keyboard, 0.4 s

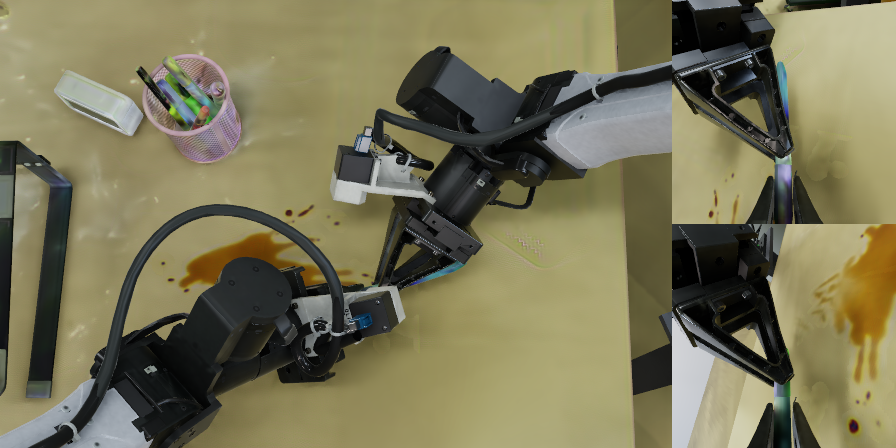R -14 798 167, -62 39 -68, -19 76 62, 12. L -47 796 148, 64 65 40, 26 31 -91, 12. Camera 873, -8 96 27, 100 8 0

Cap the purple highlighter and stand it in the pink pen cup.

R> r1 z17 L> x12
